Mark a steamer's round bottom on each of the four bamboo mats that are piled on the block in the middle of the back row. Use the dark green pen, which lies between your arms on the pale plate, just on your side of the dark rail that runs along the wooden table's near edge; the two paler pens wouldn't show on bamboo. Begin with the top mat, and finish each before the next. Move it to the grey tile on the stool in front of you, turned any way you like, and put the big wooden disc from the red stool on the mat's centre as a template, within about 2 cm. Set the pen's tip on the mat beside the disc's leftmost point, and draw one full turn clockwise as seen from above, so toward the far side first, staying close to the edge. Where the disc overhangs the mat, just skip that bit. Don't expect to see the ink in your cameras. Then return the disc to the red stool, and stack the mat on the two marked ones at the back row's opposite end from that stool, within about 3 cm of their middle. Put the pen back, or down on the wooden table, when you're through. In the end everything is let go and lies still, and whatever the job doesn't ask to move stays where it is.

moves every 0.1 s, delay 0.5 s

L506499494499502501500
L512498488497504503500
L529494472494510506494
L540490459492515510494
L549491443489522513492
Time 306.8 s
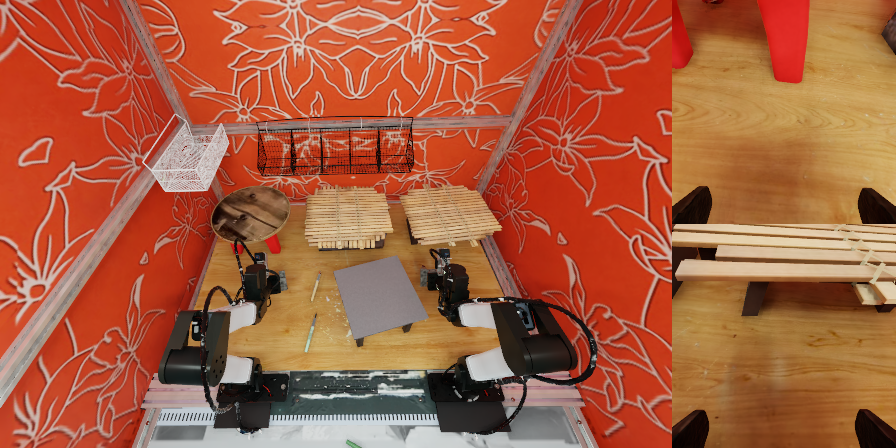C548 R583710384506545589599489499093 L432713379493560579599496512093

L550496432487526517495
L548502424485531519492
L545503421486535520494
L541498424488538519492
L541492427491540517494
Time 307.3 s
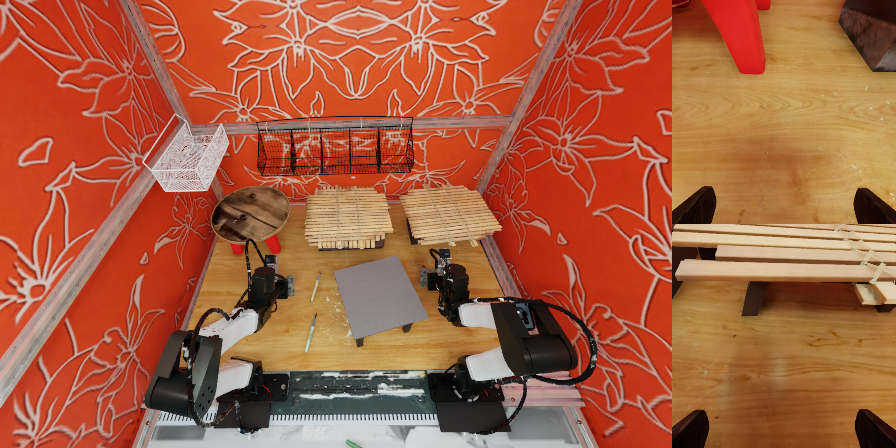C548 R583710384506545589599489499093 L448707370505562579600500494086

L540489428492541516491
L540490426492543516494
L539492424492543517492
L540493422491544517495
L538498418491542520492
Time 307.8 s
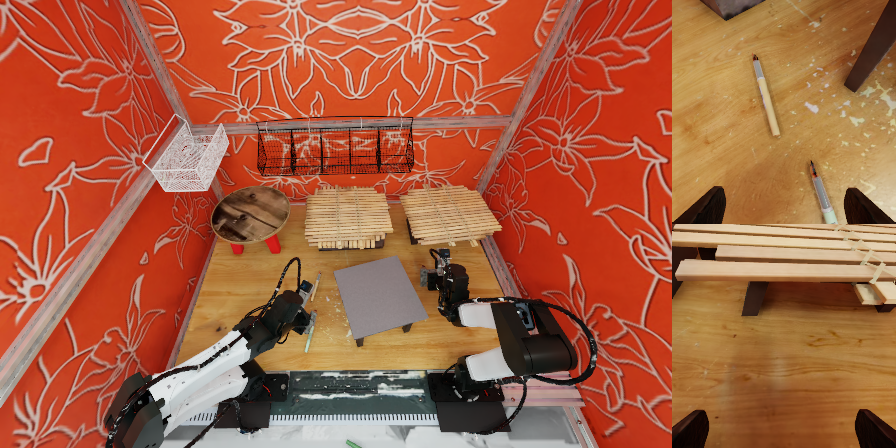C548 R583710384506545589599489499093 L473704339532574559580512441073

L538498415491541521494
L537500412492538523492
L535501412493535524494
L531504414496531526492
L527507417498528527494
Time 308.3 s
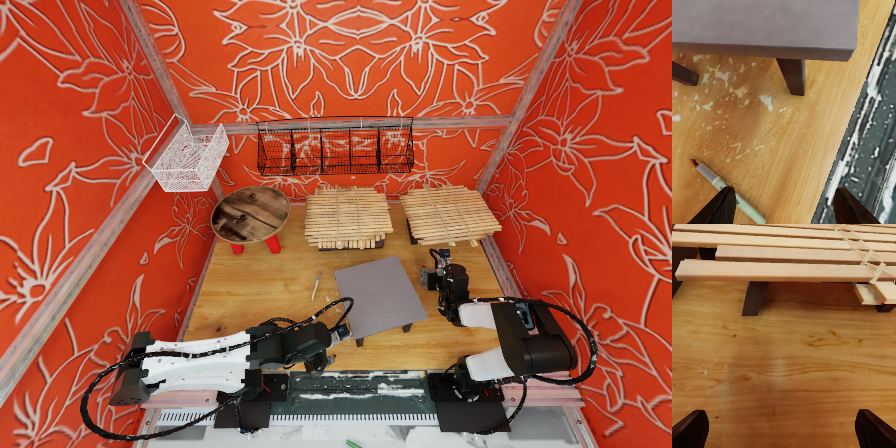C548 R583710384506545589599489499093 L493702307543587525526515405060

L517510431499522524493
L509512444500517521495
L497514466501511516495
L494515480502507512500
L490514493502504509500
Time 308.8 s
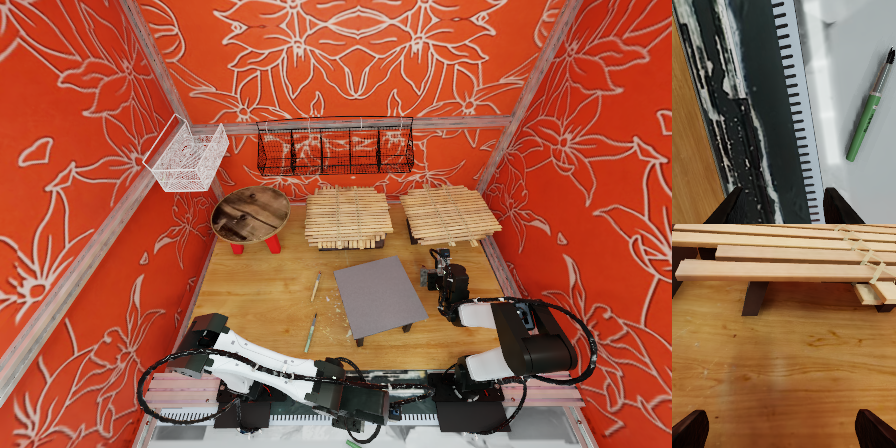C548 R583710384506545589599489499093 L512704270520598502474507404047

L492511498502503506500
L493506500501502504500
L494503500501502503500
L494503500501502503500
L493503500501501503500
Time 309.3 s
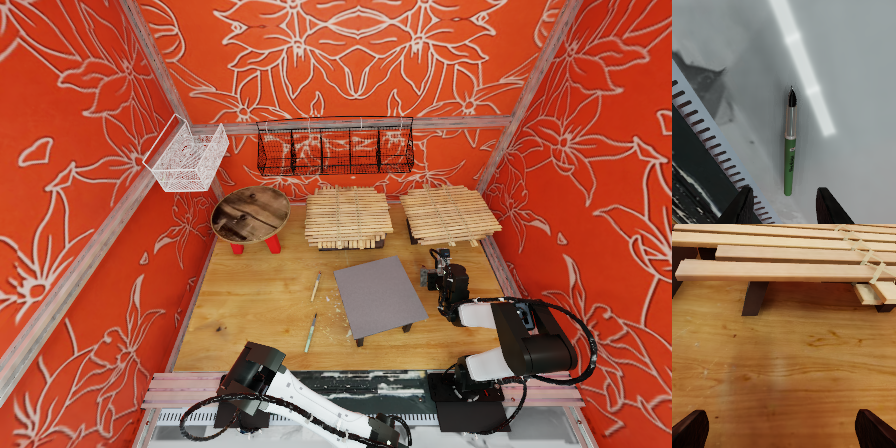C548 R583710384506545589599489499093 L518711254504600500459501409041

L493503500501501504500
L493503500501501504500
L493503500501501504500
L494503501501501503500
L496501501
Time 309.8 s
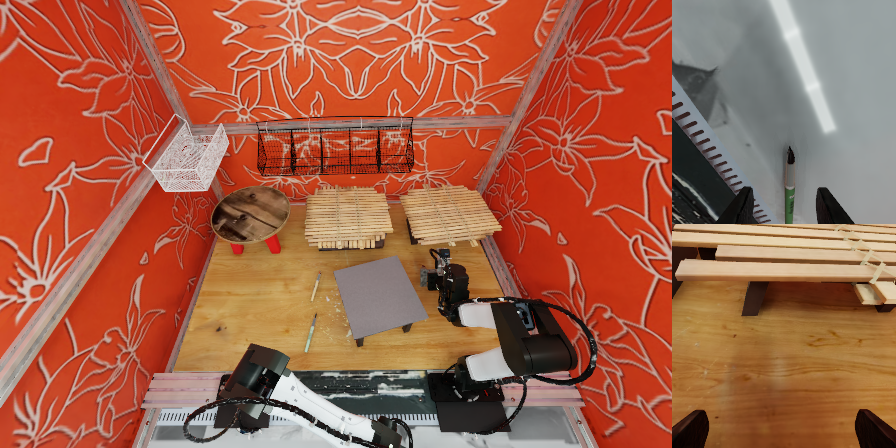C548 R583710384506545589599489499093 L518711254504600500459501409041

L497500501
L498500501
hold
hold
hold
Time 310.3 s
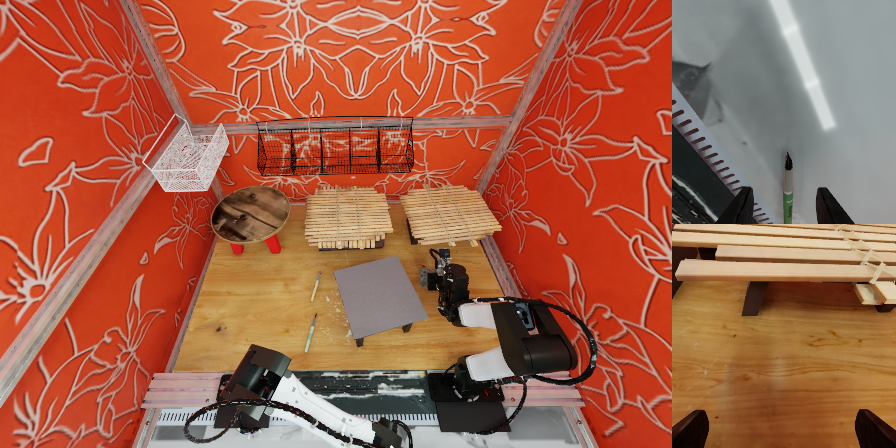C548 R583710384506545589599489499093 L516712254501600500458501409041

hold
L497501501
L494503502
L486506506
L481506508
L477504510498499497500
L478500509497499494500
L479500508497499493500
